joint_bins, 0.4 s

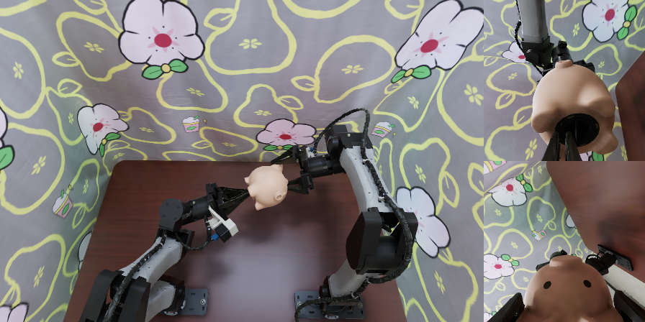R joints 0 98 86 -81 -68 24, 303 -72 250, -2 93 -37, -45 -34 -83, 81. L joints -14 67 17 67 58 57, 233 25 265, 28 -95 16, -24 -23 -94, 8. Camera -82 20 908, 55 2 -84, 2 -100 -1

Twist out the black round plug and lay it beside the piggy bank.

128 128 127 128 128 127 172 128 127 128 126 127 128 20
